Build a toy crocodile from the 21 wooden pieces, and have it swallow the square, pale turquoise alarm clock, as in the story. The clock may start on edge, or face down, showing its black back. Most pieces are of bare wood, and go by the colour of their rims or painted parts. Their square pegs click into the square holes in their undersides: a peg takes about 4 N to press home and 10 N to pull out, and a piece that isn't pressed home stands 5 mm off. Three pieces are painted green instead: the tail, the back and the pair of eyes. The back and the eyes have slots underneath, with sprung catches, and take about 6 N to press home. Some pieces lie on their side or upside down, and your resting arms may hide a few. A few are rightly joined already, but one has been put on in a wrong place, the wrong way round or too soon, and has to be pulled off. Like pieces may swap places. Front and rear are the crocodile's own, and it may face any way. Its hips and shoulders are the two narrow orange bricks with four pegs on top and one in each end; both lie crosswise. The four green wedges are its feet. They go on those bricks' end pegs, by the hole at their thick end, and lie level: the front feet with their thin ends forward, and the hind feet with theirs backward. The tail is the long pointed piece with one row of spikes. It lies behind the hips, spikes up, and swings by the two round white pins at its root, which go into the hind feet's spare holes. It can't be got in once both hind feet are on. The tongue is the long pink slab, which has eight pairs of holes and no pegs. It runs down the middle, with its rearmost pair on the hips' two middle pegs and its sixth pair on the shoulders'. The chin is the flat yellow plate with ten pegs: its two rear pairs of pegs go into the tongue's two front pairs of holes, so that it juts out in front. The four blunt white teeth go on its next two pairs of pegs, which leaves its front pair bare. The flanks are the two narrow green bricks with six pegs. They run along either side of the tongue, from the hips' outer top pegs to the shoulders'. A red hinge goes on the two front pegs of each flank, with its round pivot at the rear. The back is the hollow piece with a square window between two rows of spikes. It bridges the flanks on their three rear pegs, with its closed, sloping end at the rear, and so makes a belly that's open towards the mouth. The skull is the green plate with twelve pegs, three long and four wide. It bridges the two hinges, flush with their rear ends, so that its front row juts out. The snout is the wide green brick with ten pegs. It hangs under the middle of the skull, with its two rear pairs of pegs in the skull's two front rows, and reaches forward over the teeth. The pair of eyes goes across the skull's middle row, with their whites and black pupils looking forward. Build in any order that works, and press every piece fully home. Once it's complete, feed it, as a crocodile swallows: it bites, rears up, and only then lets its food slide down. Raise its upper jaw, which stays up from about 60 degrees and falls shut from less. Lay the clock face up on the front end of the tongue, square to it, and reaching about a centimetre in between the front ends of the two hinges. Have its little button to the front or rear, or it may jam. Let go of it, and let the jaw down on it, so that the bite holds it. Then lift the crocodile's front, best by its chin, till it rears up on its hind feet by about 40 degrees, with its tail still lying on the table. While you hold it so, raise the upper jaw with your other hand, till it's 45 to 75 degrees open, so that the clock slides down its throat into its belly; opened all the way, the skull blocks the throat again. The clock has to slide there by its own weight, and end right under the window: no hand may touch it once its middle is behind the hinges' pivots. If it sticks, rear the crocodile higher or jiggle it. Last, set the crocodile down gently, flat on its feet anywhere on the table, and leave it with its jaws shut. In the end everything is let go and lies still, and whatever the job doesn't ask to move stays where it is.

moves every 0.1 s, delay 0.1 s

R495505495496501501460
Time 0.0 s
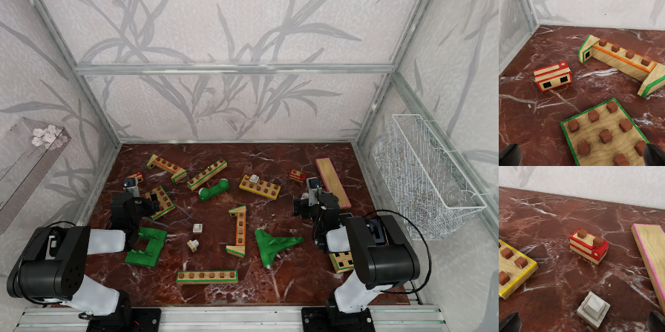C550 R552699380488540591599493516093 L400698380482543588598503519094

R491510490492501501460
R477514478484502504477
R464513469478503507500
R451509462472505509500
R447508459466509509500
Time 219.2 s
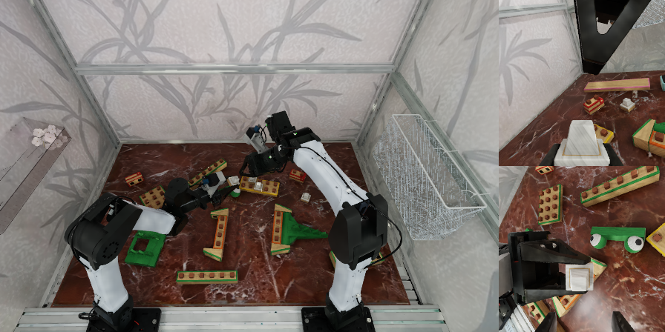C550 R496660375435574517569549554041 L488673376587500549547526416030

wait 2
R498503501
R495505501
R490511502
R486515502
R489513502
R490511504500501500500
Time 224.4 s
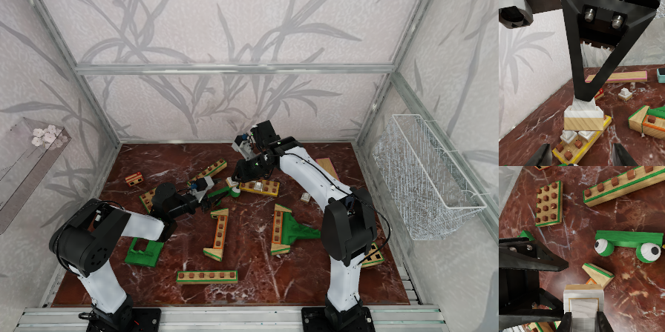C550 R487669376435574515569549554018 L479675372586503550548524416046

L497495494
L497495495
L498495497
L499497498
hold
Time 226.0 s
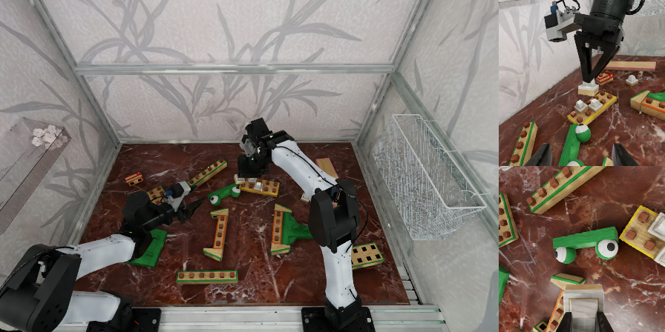C550 R493679387456587521588539526018 L460670363576512563561519423046

R519533515494524479500 L460535487472480510500
R518533515495524479500 L460536486471479510500
R519534517497524479500 L461533485471479509500
R521534518498524479500 L461528485472479508500
R520537520500524480500 L461521487473479507500
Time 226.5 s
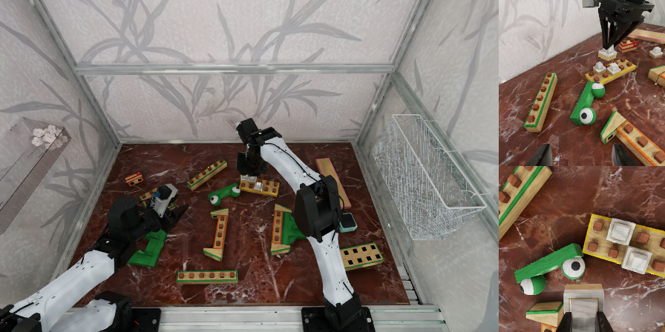C550 R496687395479594525597522499018 L446675358558534574576510436046

R519539521501524481500 L462516487474479507500
R516542514499518483500 L462515485475479506500
R513542507497513485500 L462514483475480506500
R512531500496508488500 L462514481475480506500
R509519497498505491500 L462512481475480505500
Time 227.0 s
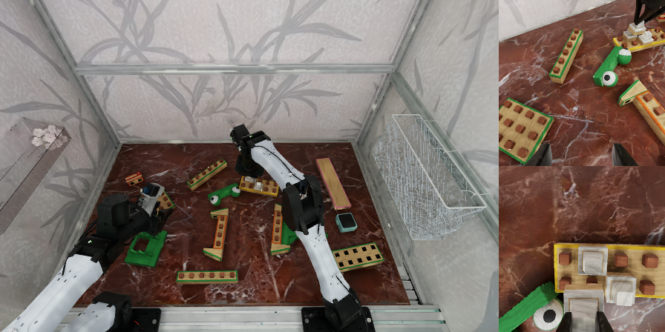C550 R500700402498597526597508478018 L432677354537555575588504454046

R507509496499503493500 L462511479475480505500
R506507497500501493500 L461511478475480505500
R506506497500501493500 L461512477475481504500
R506506497500501493500 L460512476474482504500
R504506497500501494500 L458510477476482503500
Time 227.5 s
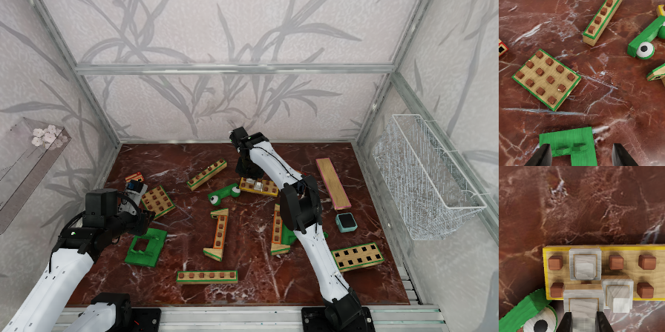C550 R501702402501597525597505475018 L420677349519571568596501472046

R503506498499500496500 L457506479477483503500
R503506499 L454506476477484503500
R502505500 L451507472476486503500
R501503500 L467507476481492502500
L486506481486498501500
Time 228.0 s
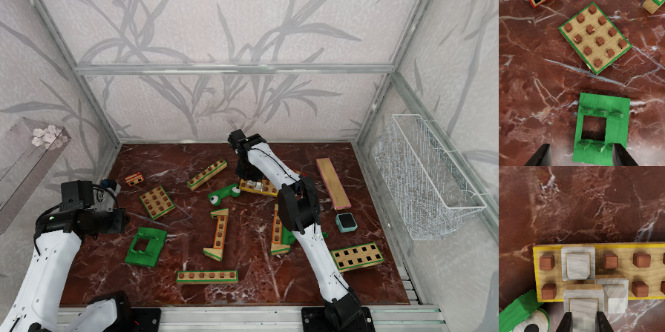C550 R502704401506597524597500475018 L398679344500586550600500500047

L501505487491503501500
L502502491494502501500
L502501494495501501500
L501500495495501500500
L501500496496501500500
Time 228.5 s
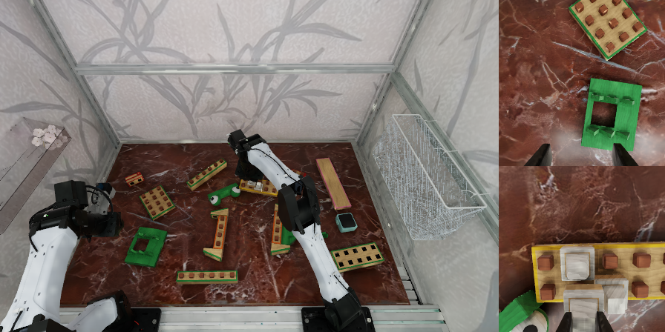C550 R502704401507597524597500475018 L396680340499590544600500501047

L501500498
L501501498
hold
hold
hold
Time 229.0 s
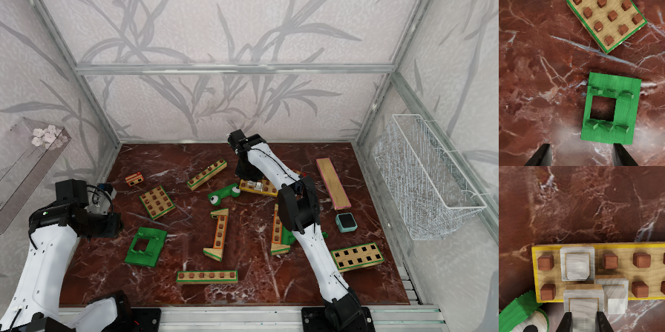C550 R502704401507597524597500475018 L396680339500591541600501500047

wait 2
R499502500499500501500
R499504500498499502500
R498507499497499502500
R497509499496498502500
R498509500496498502500
R500509499496498501500
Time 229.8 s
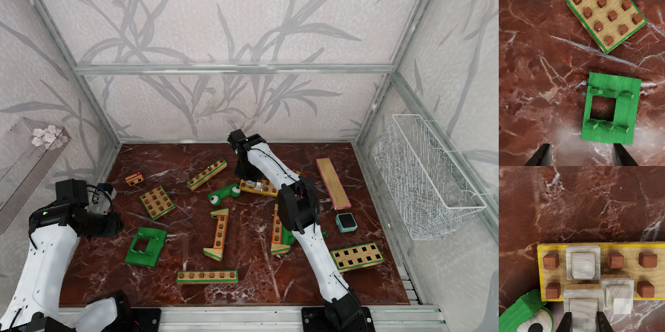C550 R501704401504597524597502475018 L397680339500591541600501500047

R502508497496499500500
R503507498497499499500
R503506498
R503506498
R503506498
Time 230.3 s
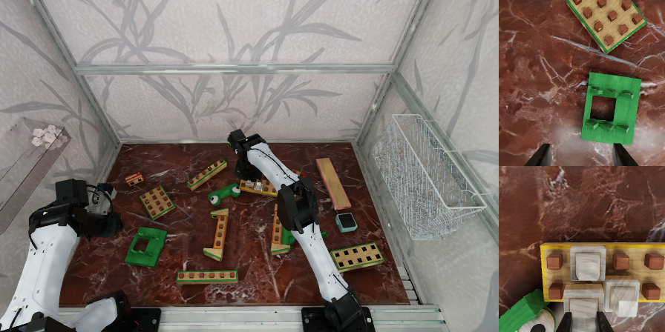C550 R500705401503597523597503476018 L397680339500591541600501500047

R502504499
R501502500
hold
hold
hold
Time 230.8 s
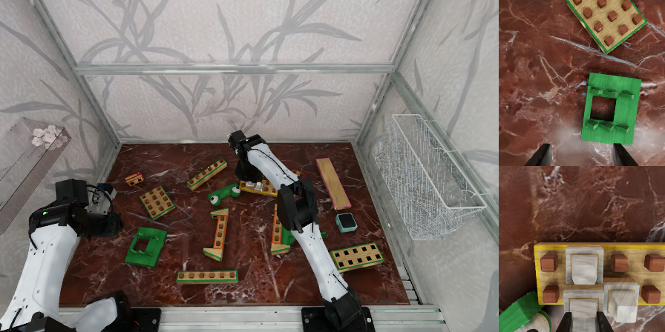C550 R501706401504598521597501477018 L396680339500591541600501500047

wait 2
R500501499
R499502499
R499504499
R500505498
R499506498
R499506498500501500500
R499502498
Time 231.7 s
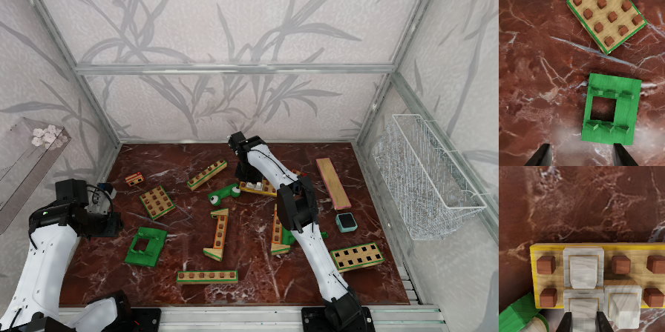C550 R501708401504598520597501477018 L396680340499591541600501500047

hold
hold
R499500498
hold
R499499498
R500498499
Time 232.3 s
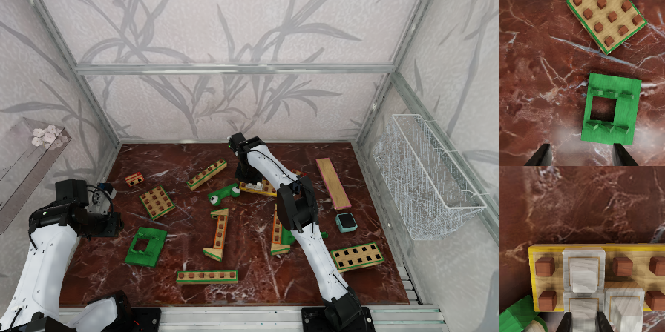C550 R501709401504598520597501477018 L396680340499591541600501500047

R501497499
R501497499
R501497499
hold
hold
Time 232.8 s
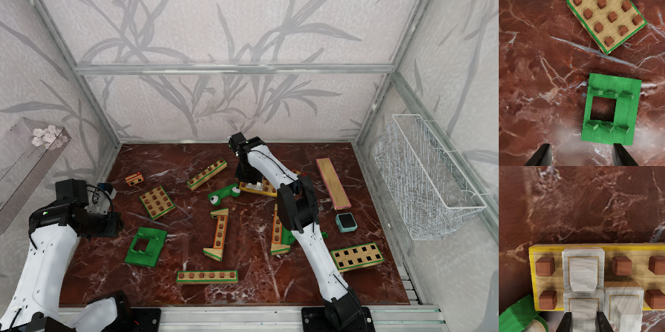C550 R501709401504598521597501476018 L396680340499591541600501500047

hold
R501507496497500499500
R503515492495500499500
R505529485490499497500
R507543479485499496500
R506539479485499496500
R507538479486499496500
R507538480486499495500
R507538480486499496500
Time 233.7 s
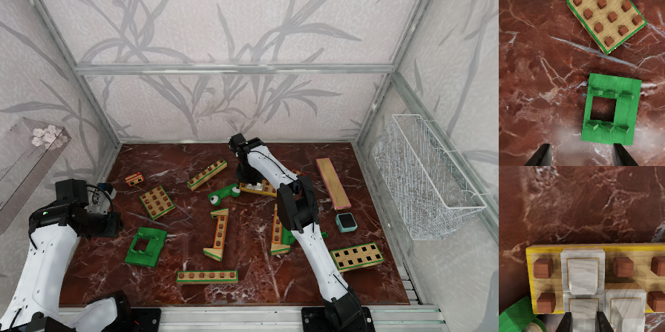C550 R501710400504598520597501476018 L396680340499591541600501500047

R504518488492499497500
R501498496498500499500
R500492499500500500500
R499487501502500501500
R498488503
R498488503
R498488503
R498488503
R498489503
R498489503
R498489503
R498489503
R499489503
R499489503
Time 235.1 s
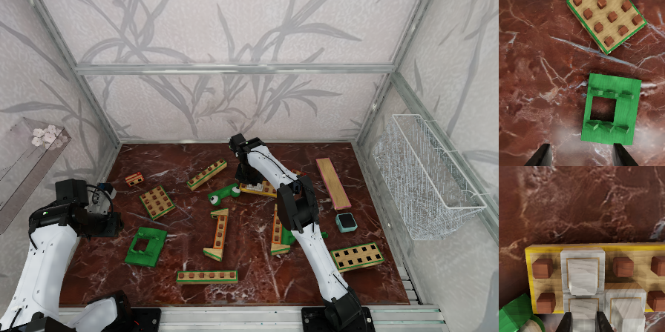C550 R501710400504598519597501476018 L396680340500591541600501500047

R498490504
R497490505
R497492505
R498494505
R499496504
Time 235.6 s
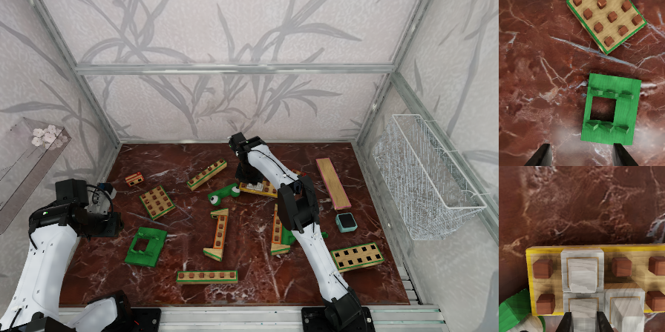C550 R501708399504598519597501476018 L396680340500591541600501500047

R499499503
R499501502
R499501502
R499501502
R499501502
R500501502
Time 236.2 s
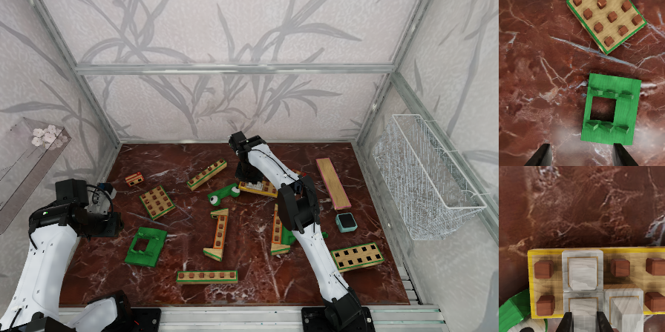C550 R501707400503598520597502476018 L396680340500591541600501500047

hold
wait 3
R500502499
R500501500
R501500500
R501500500500500500511
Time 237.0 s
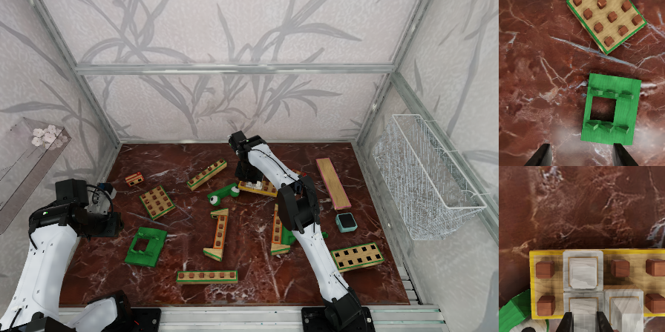C550 R501706401502598521597503476018 L396680340500591541600501500047

R502503498499500500511
R502505496498500499506
R503505495
R503505494497500499500
R503505494497500499500
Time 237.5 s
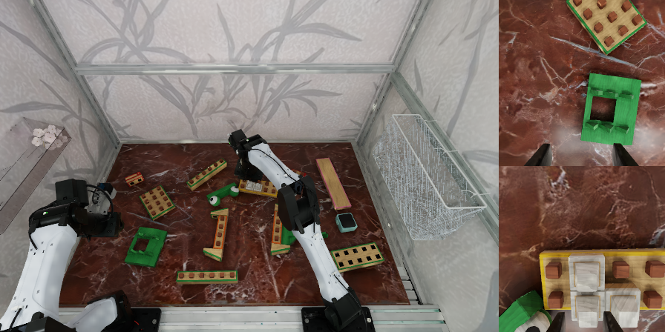C550 R500706402501597523597504476028 L396680340500591541600501500047

R503502495498500499500
R502497496500500500500
R501486496
R501478495503500502500
R505469496504502502515
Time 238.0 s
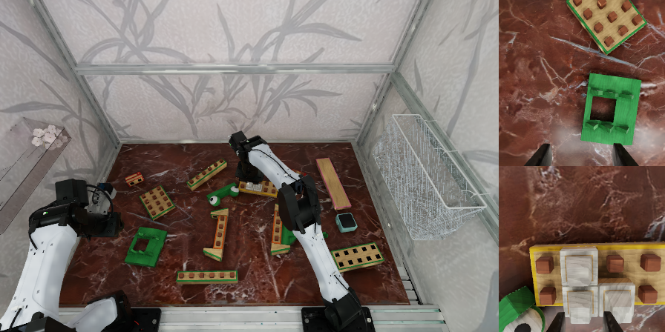C550 R501706400502598521597503476028 L396680340500591541600501500047

R511465494503503501515
R523475494503506501508
R537489491500509499500
R544500491499511498500
R544502497501512498500
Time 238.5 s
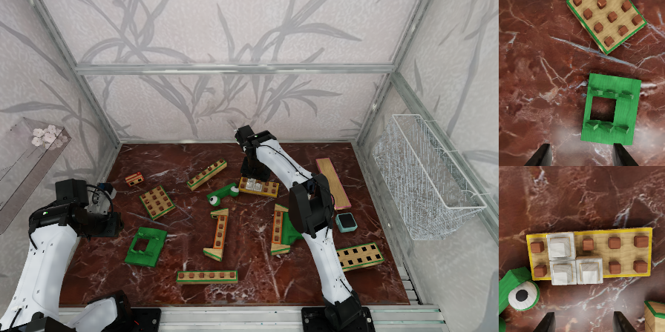C550 R508696395502597523596504471043 L396680340500591541600501500047

R542503497502512498500
R540502495502512498500
R541500496503512498500
R542499496504513498500
R542500496504512498500
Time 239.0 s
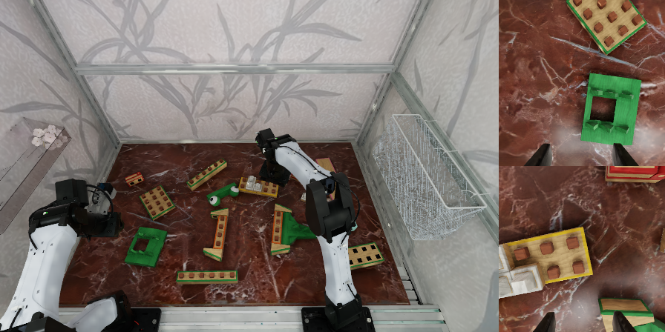C550 R526697390508598520590502457043 L396680340500591541600501500047

R542501494503512498500
R540502494502511498500
R537503494502510498500
R530502496501508498500
R524505498502506499500
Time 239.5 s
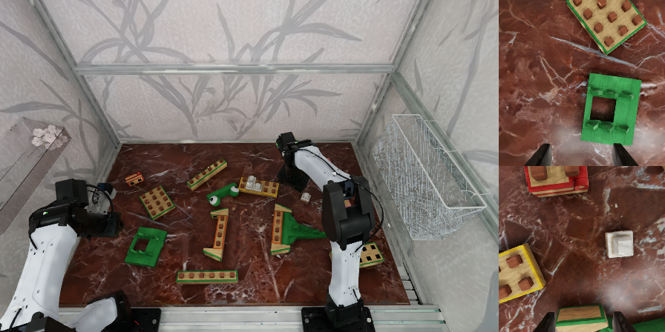C550 R542697385512597519583501445043 L396680340500591541600501500047

R519507500502504499500
R517509499501503499500
R514508502501502498500
R512506503
R511505502501501498500
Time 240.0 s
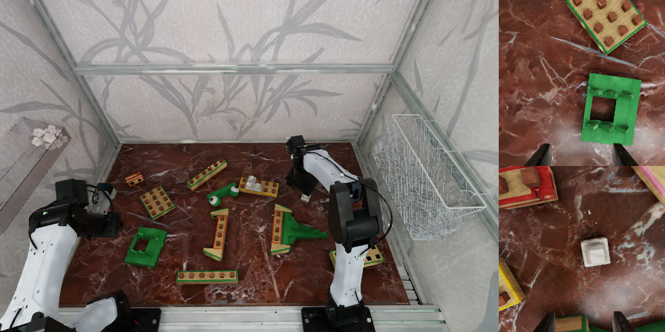C550 R548699384513597519580501440043 L396680340500591541600501500047

R511505501501501498500
R512504501
R511504501501501498500
R509503502
R506502502
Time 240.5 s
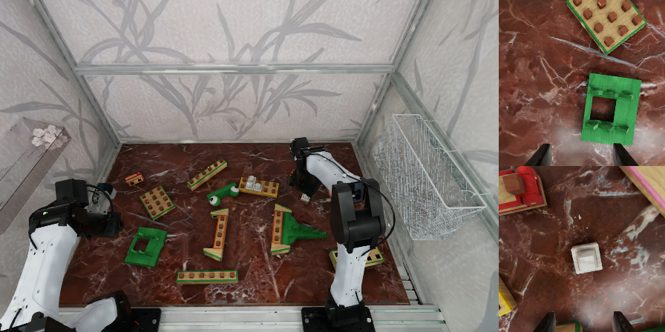C550 R551701383514597519579501438043 L396680340500591541600501500047

R504502502
R504501502
R504502501
R504501501
R503502501
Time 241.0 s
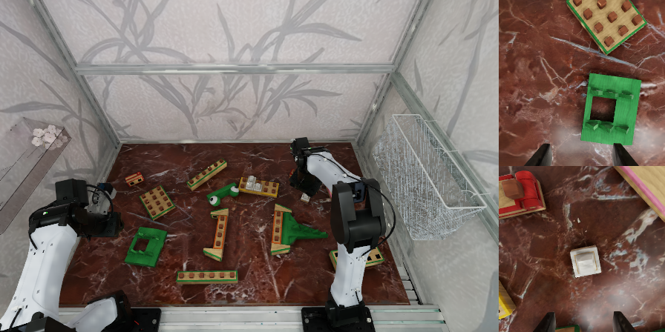C550 R552701384515597520579501438043 L396680340500591541600501500047

R502501500
hold
hold
hold
R501505502500497500500
R503508504500494500500
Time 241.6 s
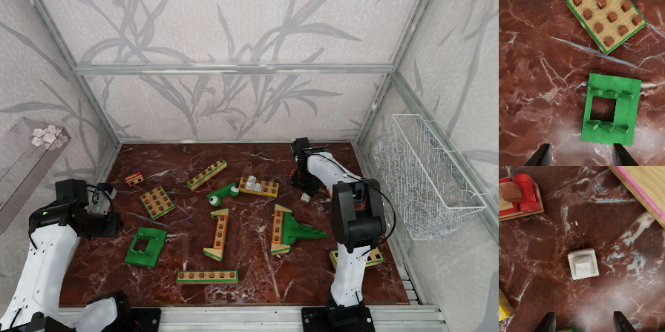C550 R552701384516597520579500439043 L396680340500591541600501500047

R507515508500488500500
R508520511500483501500
R505526512500484501500
R501530512500487502500
R495532510499491503500
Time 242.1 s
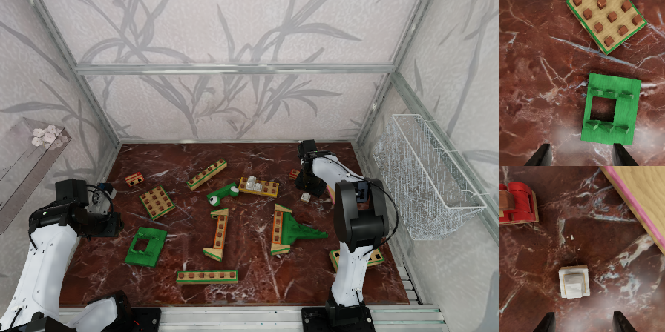C550 R557704386515596523585499448043 L396680340500591541600501500047

R494532507498495503500
R494526505498497503500
R495521504499498503500
R495516503499499503500
R495515501498499503500
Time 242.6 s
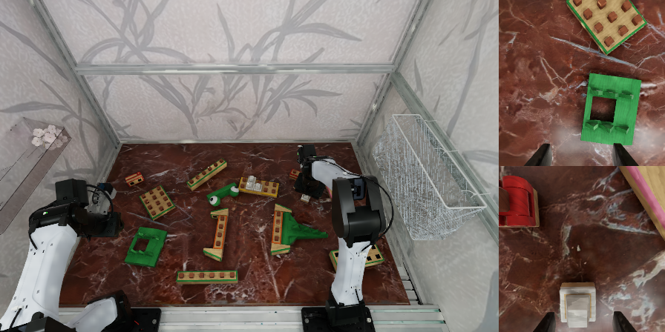C550 R557711388514596525589499454043 L396680340500591541600501500047

R495514500497499503500
R495514499497499503500
R495514499497499503500
R495513499497499503500
R496511498497500502474
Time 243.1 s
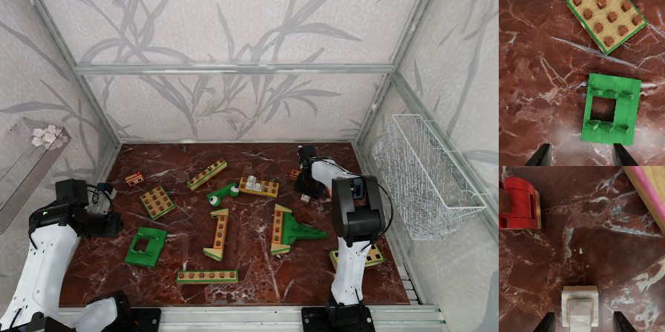C550 R557712389513596525589500454043 L396680340500591541600501500047

R497506499498500502474
R498498499499500501486
R499493498
R499484496498500500500
R499475494
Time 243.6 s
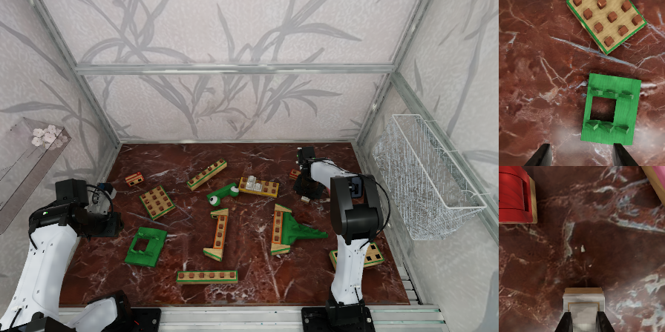C550 R556715388511597523589500454019 L396680340500591541600501500047

R487460500498498500500
R476448507500496500500
R466449513502495500500
R458462511501494500500
R459477506498495499500
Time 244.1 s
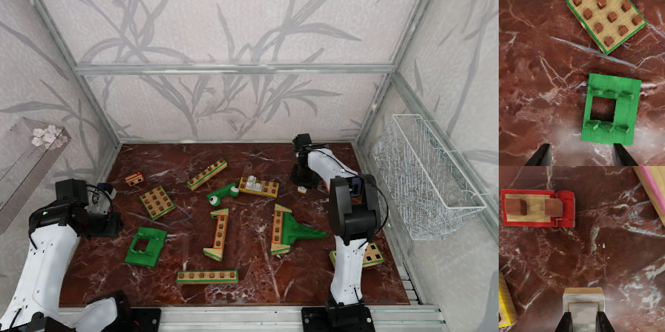C550 R549701393509596525591502459019 L396680340500591541600501500047

R461491506496496498500
R461497507496496498500
R461497509498496498500
R460495510500496499500
R460494511501496499500
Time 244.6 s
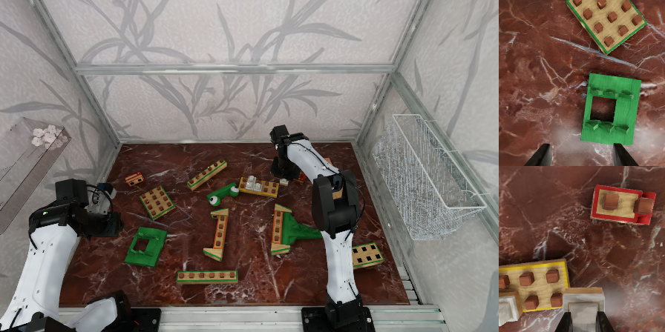C550 R532698398507597524595501468019 L396680340500591541600501500047

R461494511502497499500
R464497511502498499500
R469500509501499499500
R475501508501499499500
R481501506
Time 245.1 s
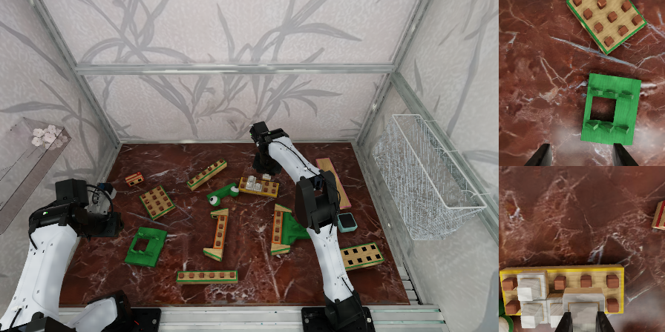C550 R516698405503596527597504475019 L396680340500591541600501500047

R485499504501500498500
R490501501
R495504499500501498500
R498506498499502497500
R499508499498502497500
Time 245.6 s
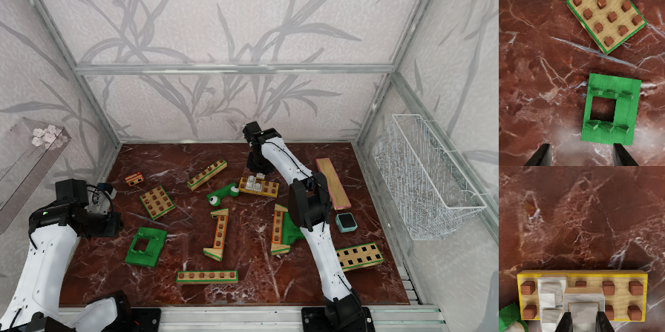C550 R511700406502596527597504477019 L396680340500591541600501500047

R499509499498502497500
R499508499499502497500
R499503499500502498500
hold
R499498500
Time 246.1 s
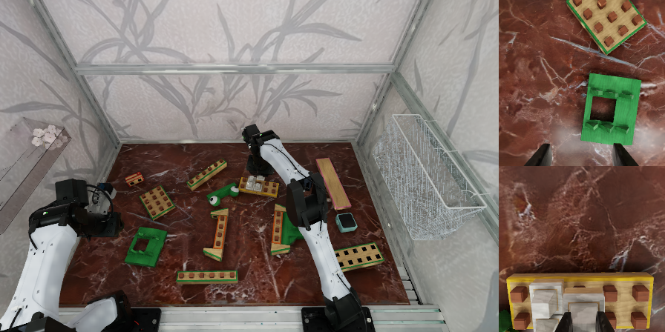C550 R511704406504597524597502477019 L396680340500591541600501500047

R499498500
R499498499
R499498499
R499498500
hold
R501498501
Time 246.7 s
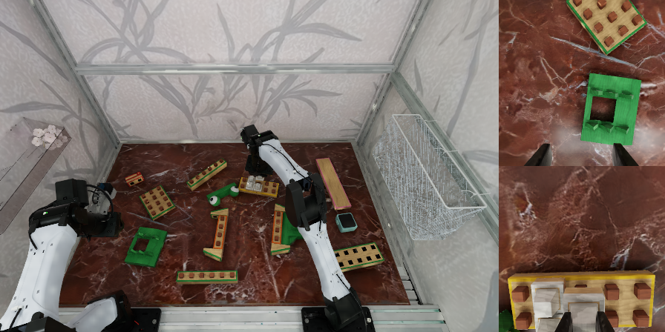C550 R511704406505597525597501476019 L396680340500591541600501500047

hold
hold
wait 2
R500503500
R499506500501499500500
R498508499
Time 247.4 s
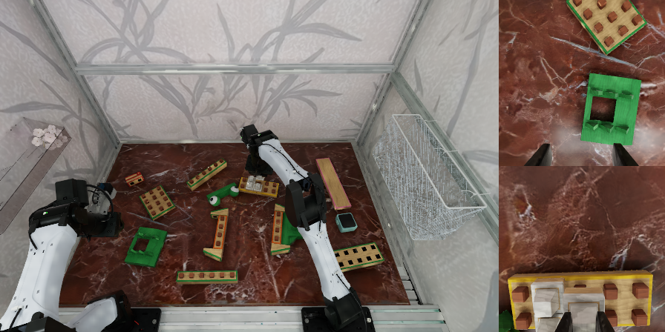C550 R511704406506597525597501475019 L396680340500591541600501500047

R498510498501498500500
R496504500502497500500
R495500501503497501500
R495498500503497501500
R496498499502497501500
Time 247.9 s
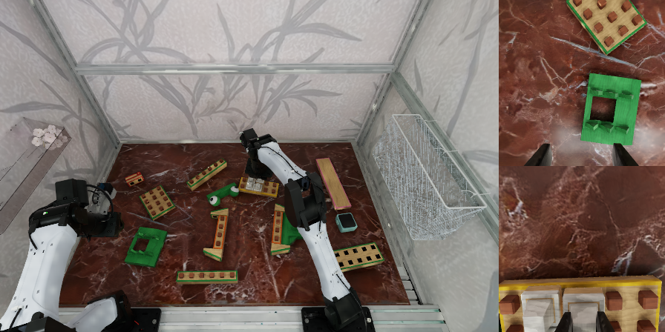C550 R511708406507597525597500476019 L396680340500591541600501500047

R497498498501497501500
R497498498
R497498497
R497498497
R497498497
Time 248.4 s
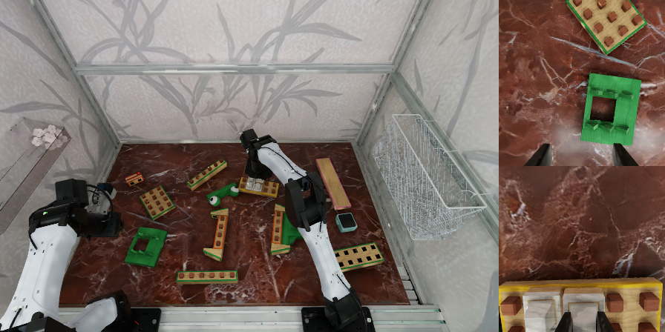C550 R511708406507596527597500476019 L396680340500591541600501500047

R497498497
R498498497
R498498497
R498498497
R498498498
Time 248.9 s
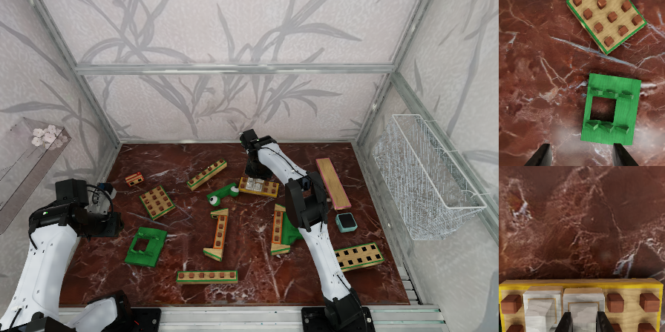C550 R511708406506596527598500478019 L396680340500591541600501500047

R499498498
R500498499
R501498501
R501497501
R501497502
R501497502
R501499501502501500500
R501501501503501500500
R501503500503502499500
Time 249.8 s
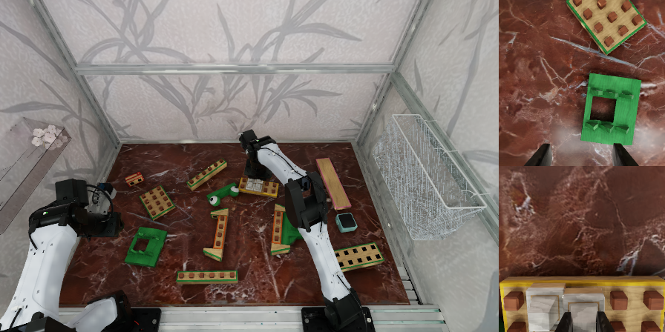C550 R510709405505596526598501479019 L396680340500591541600501500047

R500501502505502499500
R500500503505502499500
R500500503504502499500
R500500503503502500500
R500500503
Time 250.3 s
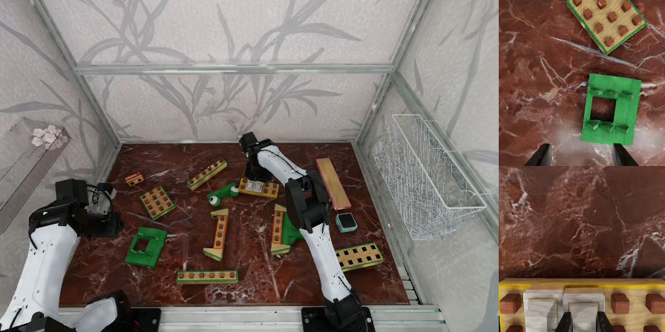C550 R510709405506596528598501479019 L396680340500591541600501500047

R500500503
R500500503
R500500503
R500500503
R500500503
